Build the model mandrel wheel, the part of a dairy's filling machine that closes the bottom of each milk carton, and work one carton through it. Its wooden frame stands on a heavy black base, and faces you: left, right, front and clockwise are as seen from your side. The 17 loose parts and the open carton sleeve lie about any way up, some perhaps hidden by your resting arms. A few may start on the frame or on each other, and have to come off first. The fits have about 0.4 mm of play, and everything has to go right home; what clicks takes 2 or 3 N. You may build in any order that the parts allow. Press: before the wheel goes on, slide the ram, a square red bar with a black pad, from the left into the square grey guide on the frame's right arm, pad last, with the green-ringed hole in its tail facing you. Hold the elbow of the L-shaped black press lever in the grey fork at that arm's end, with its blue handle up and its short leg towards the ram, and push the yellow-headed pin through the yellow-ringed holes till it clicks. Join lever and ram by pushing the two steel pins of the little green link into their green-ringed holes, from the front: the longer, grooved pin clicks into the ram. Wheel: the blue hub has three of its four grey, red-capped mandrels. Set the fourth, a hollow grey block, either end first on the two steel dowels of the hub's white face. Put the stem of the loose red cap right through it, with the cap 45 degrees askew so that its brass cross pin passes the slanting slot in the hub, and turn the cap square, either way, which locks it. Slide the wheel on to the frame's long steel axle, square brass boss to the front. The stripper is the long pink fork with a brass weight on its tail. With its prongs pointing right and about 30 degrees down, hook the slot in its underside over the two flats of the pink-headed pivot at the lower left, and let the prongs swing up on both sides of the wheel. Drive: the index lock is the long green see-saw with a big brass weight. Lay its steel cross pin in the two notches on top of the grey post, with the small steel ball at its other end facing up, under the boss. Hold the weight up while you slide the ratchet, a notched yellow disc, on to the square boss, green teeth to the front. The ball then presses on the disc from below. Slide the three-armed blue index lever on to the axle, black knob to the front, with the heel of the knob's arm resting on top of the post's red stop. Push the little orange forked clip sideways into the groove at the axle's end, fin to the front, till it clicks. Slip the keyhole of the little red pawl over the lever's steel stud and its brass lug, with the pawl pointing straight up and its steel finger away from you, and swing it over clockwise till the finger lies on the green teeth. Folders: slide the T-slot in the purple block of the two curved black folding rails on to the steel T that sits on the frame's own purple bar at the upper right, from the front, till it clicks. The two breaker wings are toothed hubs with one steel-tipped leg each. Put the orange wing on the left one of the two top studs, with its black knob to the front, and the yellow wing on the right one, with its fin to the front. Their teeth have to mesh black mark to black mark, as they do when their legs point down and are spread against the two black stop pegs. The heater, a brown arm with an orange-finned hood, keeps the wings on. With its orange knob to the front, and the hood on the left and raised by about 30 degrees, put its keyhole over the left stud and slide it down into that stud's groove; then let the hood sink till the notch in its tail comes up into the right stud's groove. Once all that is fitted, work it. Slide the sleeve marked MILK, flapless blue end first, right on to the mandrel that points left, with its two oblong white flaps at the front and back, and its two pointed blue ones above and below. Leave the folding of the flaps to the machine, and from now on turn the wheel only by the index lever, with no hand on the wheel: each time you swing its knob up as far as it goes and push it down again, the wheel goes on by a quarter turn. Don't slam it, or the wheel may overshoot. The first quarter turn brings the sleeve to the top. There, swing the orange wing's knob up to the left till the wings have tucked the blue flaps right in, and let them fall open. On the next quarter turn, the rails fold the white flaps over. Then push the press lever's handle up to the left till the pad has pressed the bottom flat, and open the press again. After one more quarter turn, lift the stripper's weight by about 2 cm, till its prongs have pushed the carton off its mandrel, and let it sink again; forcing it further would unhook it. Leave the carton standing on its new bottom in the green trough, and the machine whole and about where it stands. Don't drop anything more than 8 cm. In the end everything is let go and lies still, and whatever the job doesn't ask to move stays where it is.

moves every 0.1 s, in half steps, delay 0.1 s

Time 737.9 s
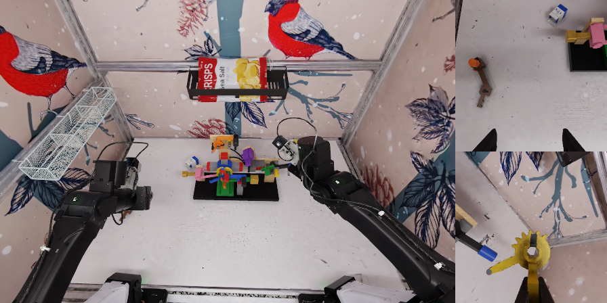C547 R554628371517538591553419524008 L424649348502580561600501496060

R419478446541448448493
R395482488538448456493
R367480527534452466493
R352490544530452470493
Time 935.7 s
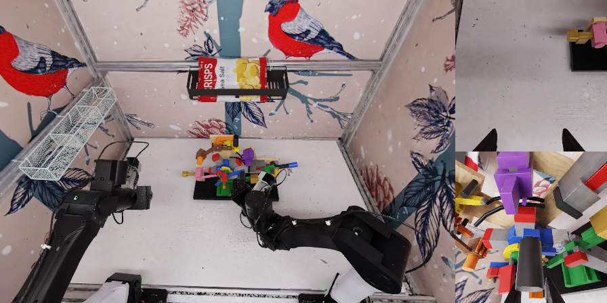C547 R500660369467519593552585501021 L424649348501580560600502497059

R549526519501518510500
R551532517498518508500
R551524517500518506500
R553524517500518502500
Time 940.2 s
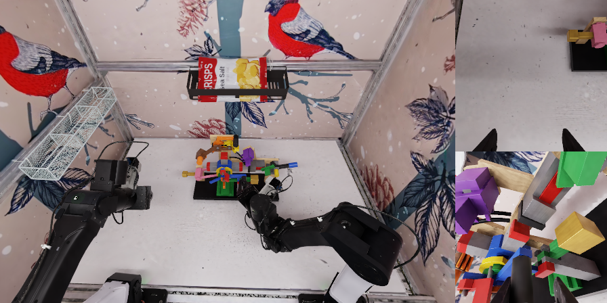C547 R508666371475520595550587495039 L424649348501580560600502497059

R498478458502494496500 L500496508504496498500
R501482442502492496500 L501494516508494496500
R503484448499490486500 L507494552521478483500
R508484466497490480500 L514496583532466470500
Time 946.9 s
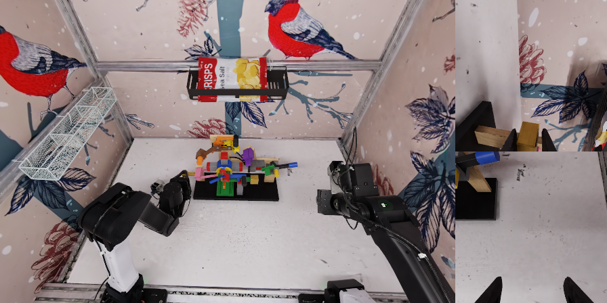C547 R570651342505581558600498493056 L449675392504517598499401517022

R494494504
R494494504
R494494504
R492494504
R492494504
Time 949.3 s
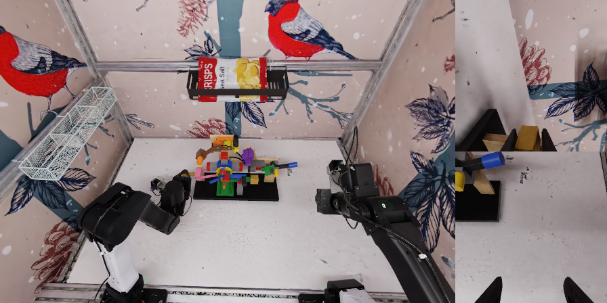C547 R569650343503580559600500495056 L449675393501519598520404518022

L506464496504498540500
L508464496506498538500
L510468495506500530500
L510470495505500522500
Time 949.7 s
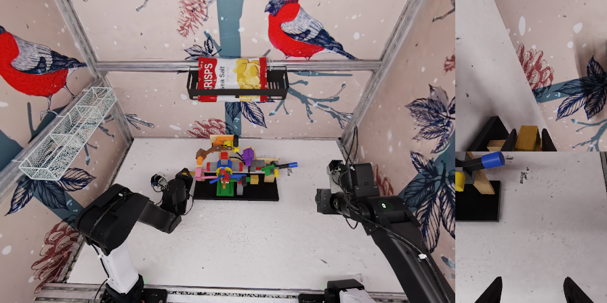C547 R569650343503580559600500495056 L449673393497518598537409518022

L510474495505502514500
L510476495504502508500
L510478495
L508480496
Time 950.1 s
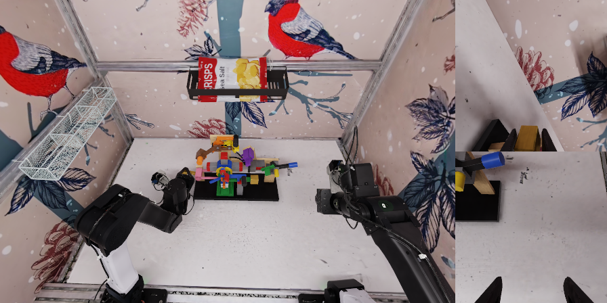C547 R569650343503580559600500495056 L450672393496517598544412517022

L508480496
L508480496
L508480496
L508480496
L508480496
L508482496
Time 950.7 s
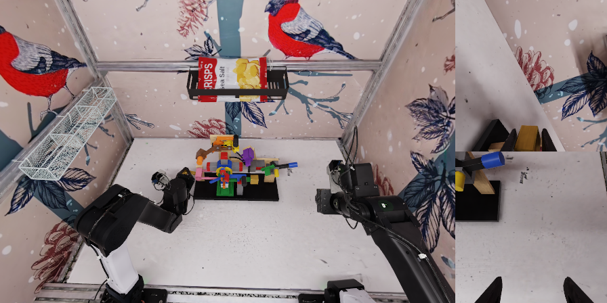C547 R569650343503581559600500495056 L450671393496517598544412517022

L506486498
L504492500
hold
hold
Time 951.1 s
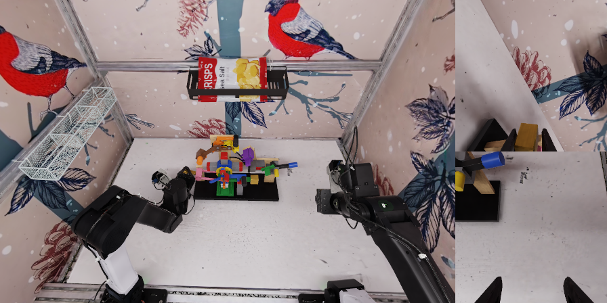C547 R569650343503581559600500495056 L450670393497516599545412516022

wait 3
L500496500
hold
L500500502501500486500
L500502502501502474500
L498510502500502454500
L494518502501502440500
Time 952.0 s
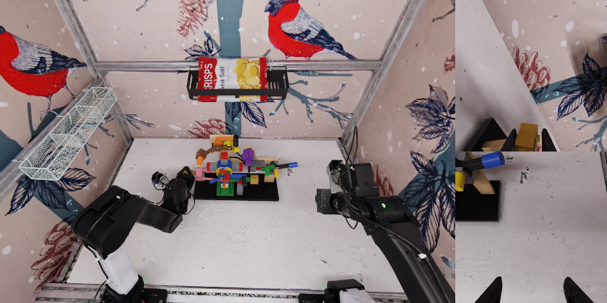C547 R569650343503581559600500495056 L451670393497516599540410516022

L492526500499504438507
L490536501497502440507
L488540495494502456521
L487538489494500468517
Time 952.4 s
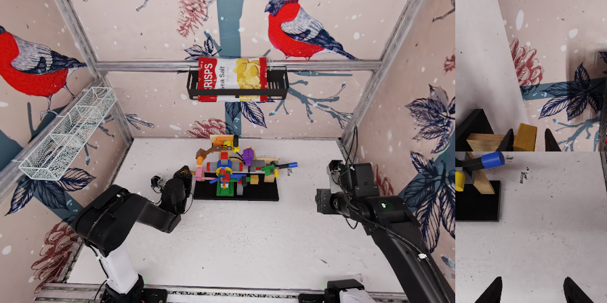C547 R569650343503581559600500495056 L450671393502516599515402515031

L488526471495500480509
L490518456497498488500
L489516444494500498500
L493506440494502504500
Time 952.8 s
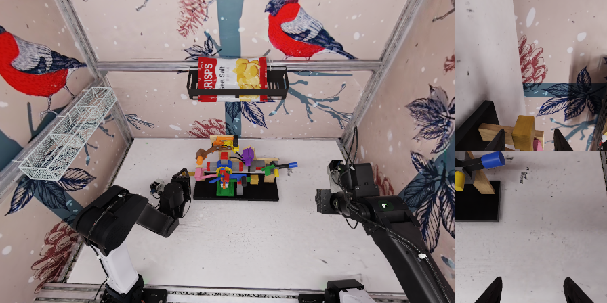C547 R569650343503581559600500495056 L450674389504518598508402518044

L488504457491502517500
L480514471484502529500
L475522487478502539506
L472526493474504545506
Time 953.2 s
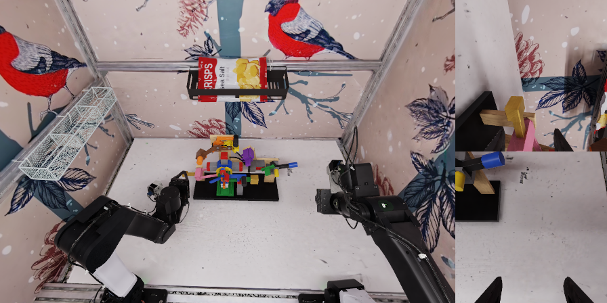C547 R569650343503581559600500495056 L450670384506518598513402517045

L472522499474506545506
L472516501476506543500
L476516497476508539500
L478518493476508537500
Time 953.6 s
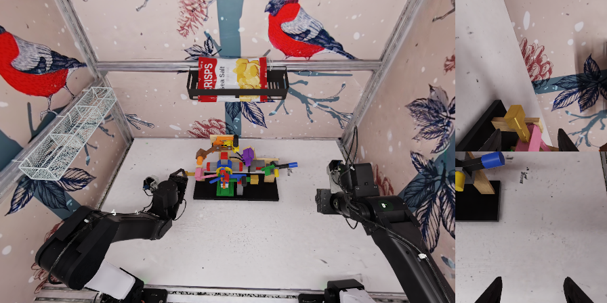C547 R569650343503581559600500495056 L447668384503526597531408523051

L478518491476508537505
L478518491478510535505
L473516487478510537505
L471516485476510537500
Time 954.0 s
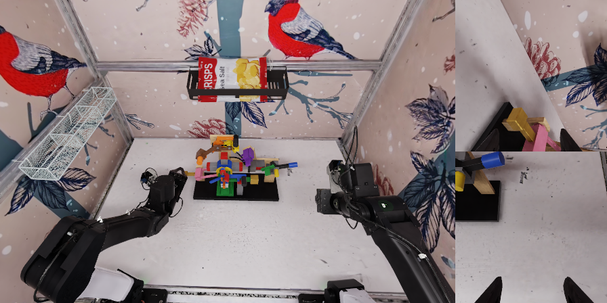C547 R569650343503581559600500495056 L445666384504533594547416528056

L471512480474512539500
L471508476472514542500
L466508466470518544500
L464510460468520546500
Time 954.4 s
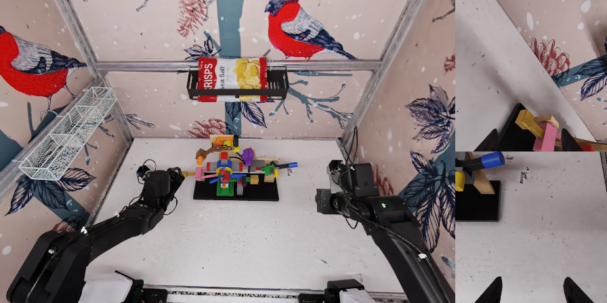C547 R569650343503581559600500495056 L442663381503541591562427530057

L459512450463524552500
L459514444459528556500
L456512432453536563500
L456514422449542565500
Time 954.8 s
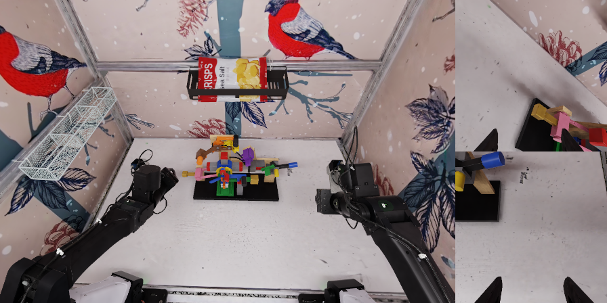C547 R569650343503581559600500495056 L436658376502551586580447529058

L455512404445550567500
L454512388441554567500
L458504378443556561500
L461498372447554553500
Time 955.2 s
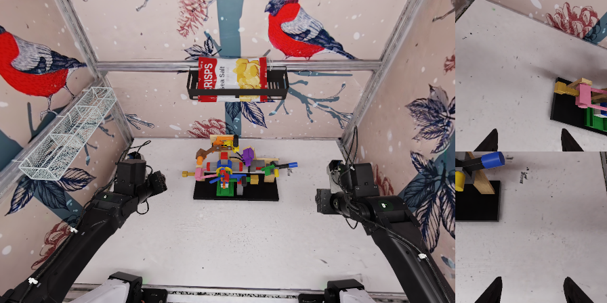C547 R569650343503581559600500495056 L430652365501566575596479517058

L470500393458544538500
L478504417467532528500
L489518446475520515500
L494522468480510509500
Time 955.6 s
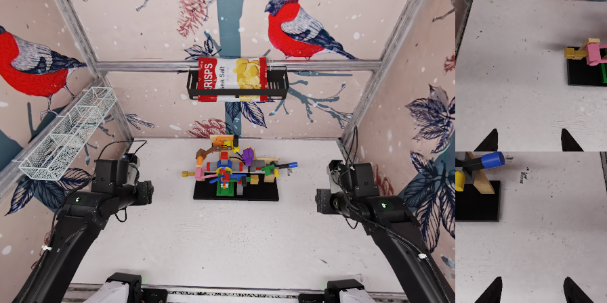C547 R569650343503581559600500495056 L425647351501575566600499499058

L497522482486504503500
L495516490490500501500
L498512496492500498500
L496510498494498498500
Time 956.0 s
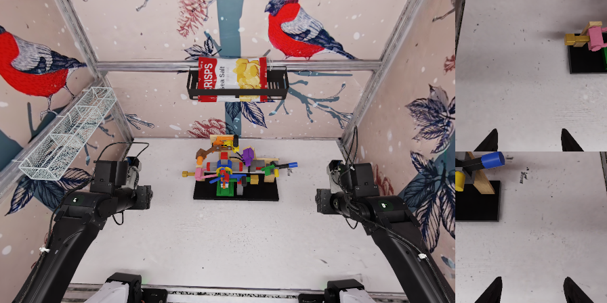C547 R569650343503581559600500495056 L425648349501578562600502495058

L496510498494498498500
L496508498
L496508500494498498500
L496508500
L496508500496496498500
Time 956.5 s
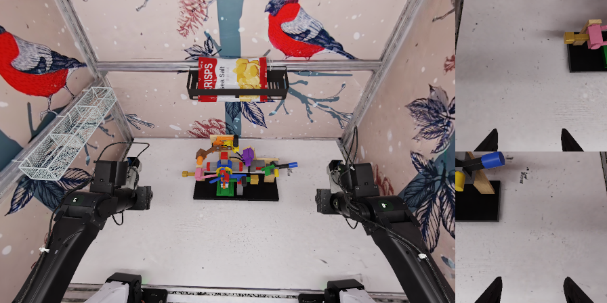C547 R569650343503581559600500495056 L425648348502579562600502495058

L496510500496496498500
L496510500494496498500
L496510500494496498500
L496510500496496498500
L496510500496496498500
L494510500494496498500
L494510500494496498500
L496510500496496498500
L496510500496496498500
L496510500496496498500
L496510500496496498500
L496510500496496498500
L496510500496496498500
L496510500
L498510500
L498508500
L500508498
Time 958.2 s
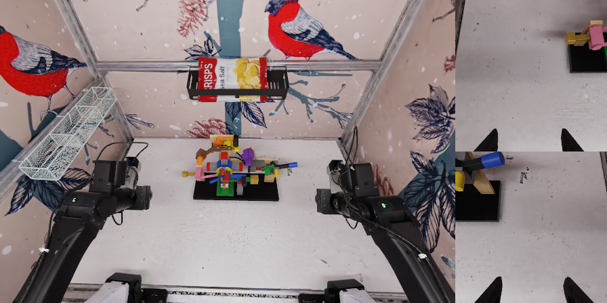C547 R569650343503581559600500495056 L424648348501579562600502496058

L500508498
L500506498
L500508498
L500508500
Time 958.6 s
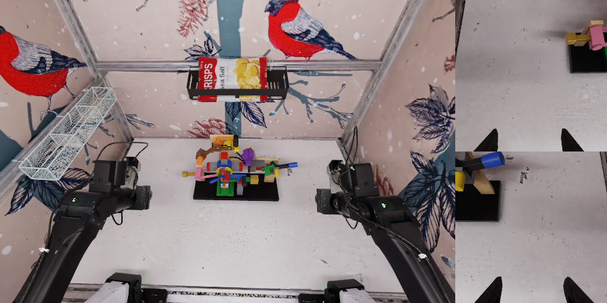C547 R569650343503581559600500495056 L424648348501579562600502496058

L502508500
L502508498
L502506498
L502506498
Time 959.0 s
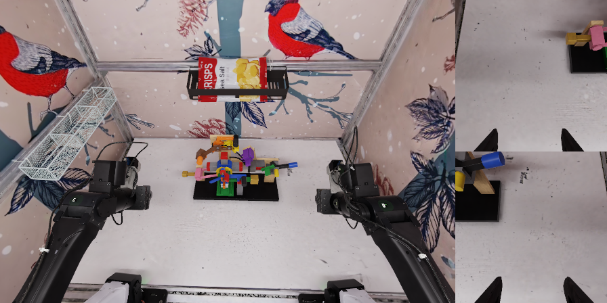C547 R569650343503581559600500495056 L424648348501579562600502496058

L502508500
L502508498
L502508498
L502506498
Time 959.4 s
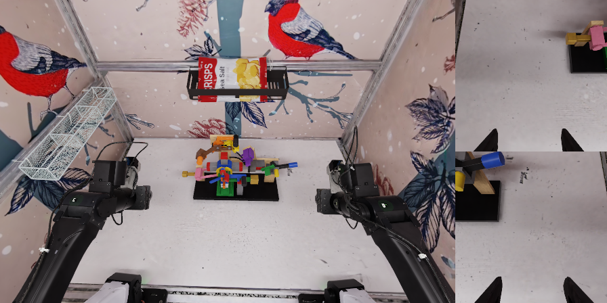C547 R569650343503581559600500495056 L424648348501579562600502496058

L502508500
L502508500
L502508498
L502506498
L502506498
L502508500
L502508500
L502508498
L502506498
L502506498
L502508500
done
